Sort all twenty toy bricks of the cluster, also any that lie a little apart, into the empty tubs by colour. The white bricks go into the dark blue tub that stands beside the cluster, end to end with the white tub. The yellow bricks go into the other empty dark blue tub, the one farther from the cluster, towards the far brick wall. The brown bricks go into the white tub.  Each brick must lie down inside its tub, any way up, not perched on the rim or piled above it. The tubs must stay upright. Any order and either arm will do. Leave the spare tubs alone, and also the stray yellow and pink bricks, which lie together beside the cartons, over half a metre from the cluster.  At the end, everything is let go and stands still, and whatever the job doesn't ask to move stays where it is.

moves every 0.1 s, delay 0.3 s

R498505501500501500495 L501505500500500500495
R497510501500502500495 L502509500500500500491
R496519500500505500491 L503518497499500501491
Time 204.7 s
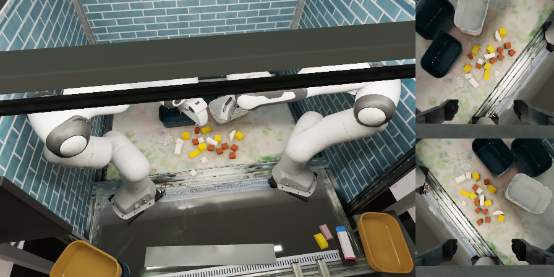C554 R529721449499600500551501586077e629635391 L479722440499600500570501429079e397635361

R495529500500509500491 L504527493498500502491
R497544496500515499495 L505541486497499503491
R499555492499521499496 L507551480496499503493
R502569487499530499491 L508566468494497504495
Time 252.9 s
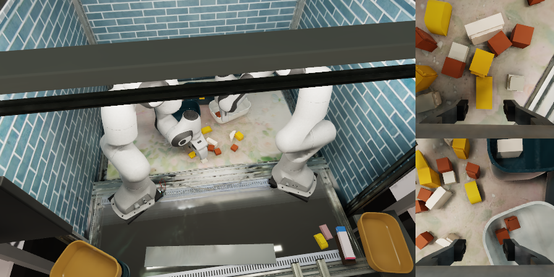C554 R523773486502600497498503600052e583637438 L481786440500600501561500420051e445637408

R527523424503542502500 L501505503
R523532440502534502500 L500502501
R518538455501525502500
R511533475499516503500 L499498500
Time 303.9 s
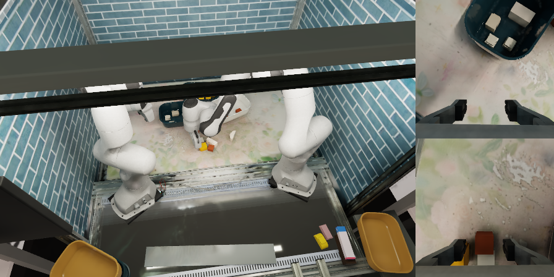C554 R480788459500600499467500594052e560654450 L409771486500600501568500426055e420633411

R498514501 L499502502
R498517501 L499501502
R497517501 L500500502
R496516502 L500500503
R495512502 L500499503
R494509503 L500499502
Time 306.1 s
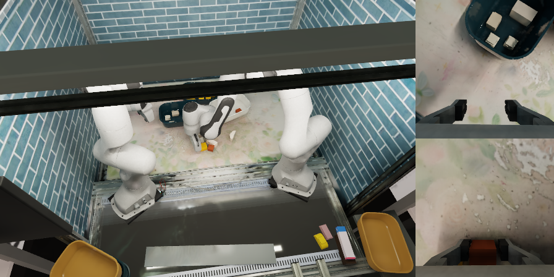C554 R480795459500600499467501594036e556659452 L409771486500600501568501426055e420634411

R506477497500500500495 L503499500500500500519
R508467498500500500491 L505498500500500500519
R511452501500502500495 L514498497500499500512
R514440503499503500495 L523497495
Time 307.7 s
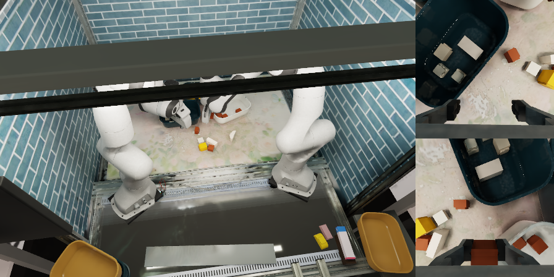C554 R506775496502600499529501596030e577645450 L462773473498600499577501436074e434634408

R548498560501537503500 L584526481501493498500
R547500561501537503500 L585527483501493498500
R543503558500534503500 L569526488500494498500
R539507555500532503500 L554525492500495498500
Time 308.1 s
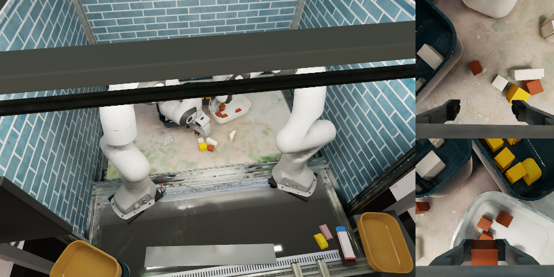C554 R522774515502600500561499579030e581645453 L487778464498600500580502440074e445638410

R526507540499524503500 L531519498500496498500
R515507527498517502500 L514513502500497498500
R505505513498510502500 L505506504500497497500
R500502505498507502500 L502501503500498497500
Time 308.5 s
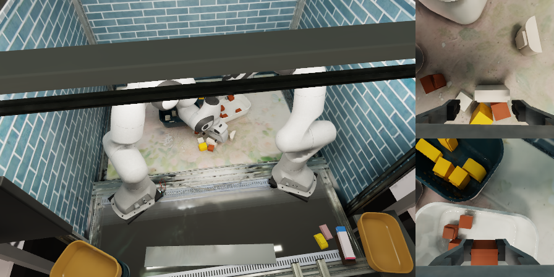C554 R535774532501600502583498556030e584647456 L505786459497600500582503443074e456643412

R499500502499505502500 L502498502500498496500
R500499500499504502500 L502497502500498496500
R500499500499503502500 L502497502500498497500
R500499500499503502500 L502497502500499497500
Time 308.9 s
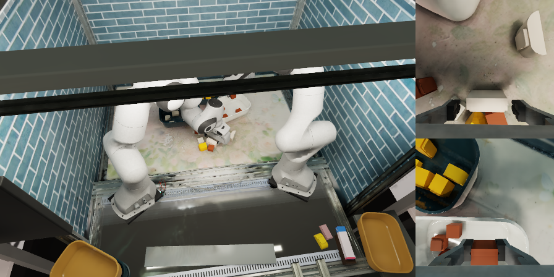C554 R536776535501600501586499551030e584649459 L506788460496600500582503443074e459645413

R501499500499502502500 L502498501
L501498501
hold
hold
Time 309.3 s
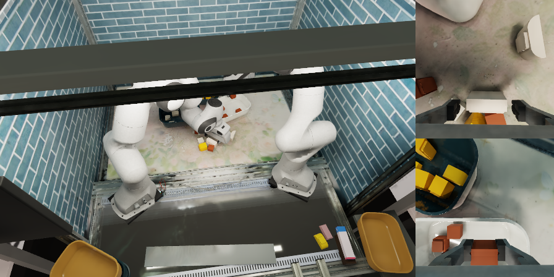C554 R536776535500600500587500549030e584649459 L506787460498600500584502445074e459645413

hold
hold
hold
hold
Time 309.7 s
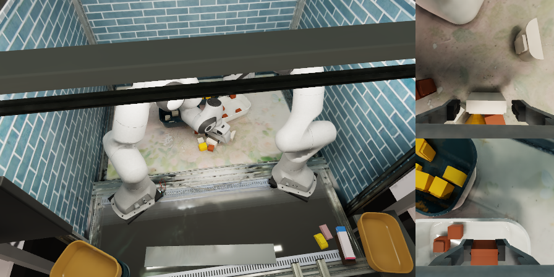C554 R536776535500600500588501548030e584649459 L506787461499600500583501445074e458645413

hold
hold
hold
hold
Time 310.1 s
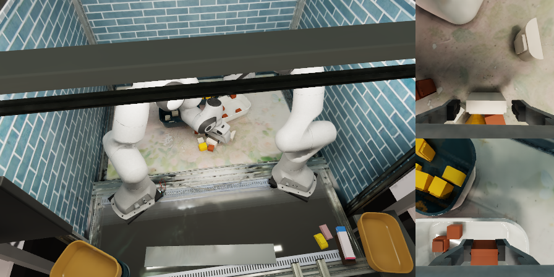C554 R537776535499600500587501549030e584650459 L507787461499600500583501444074e458645414

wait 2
R499506502 L499502500
R497512505 L500506500
R497519505 L500510500
R497526506 L500514500
R497530506 L499517500
R497532507 L499520500
R498531507 L499521500
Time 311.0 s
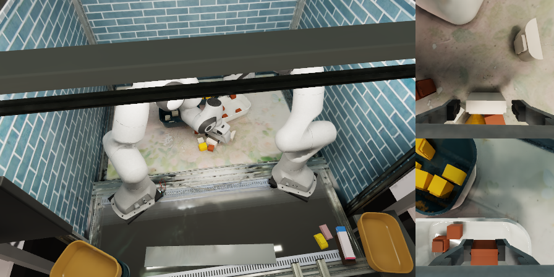C554 R536778535499600499587501549030e584651461 L507787461499600500583501444074e459646414

R498528507 L499520500
R498524507 L500517501
R498521506503499498500 L500515501
R498516506503499498500 L501512502
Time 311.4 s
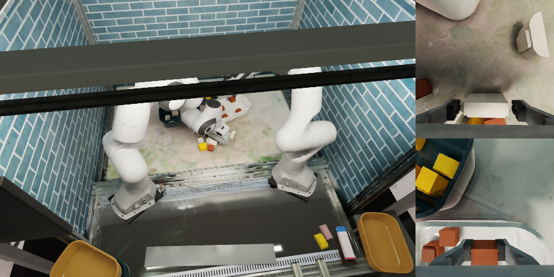C554 R536785535498600497588503548030e583654464 L506790460499600500583501444074e460647415

R498513506503499498500 L501510502
R498510506503499498500 L502509502
R498508506503499498500 L502509502
R498507506503499498514 L502509502500500500495
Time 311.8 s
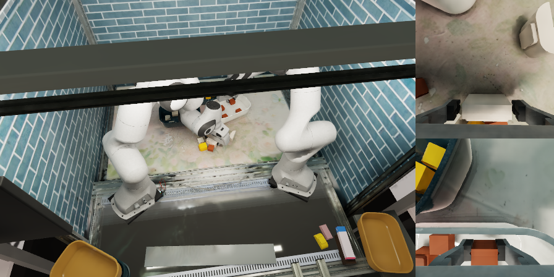C554 R536789535497600497588504548030e583657466 L506792460499600500583501444074e461648416

R499507506503499498513 L502509502500500500495
R499507504503499498509 L502507502
R498506503 L502504503
R498503501 L503501503
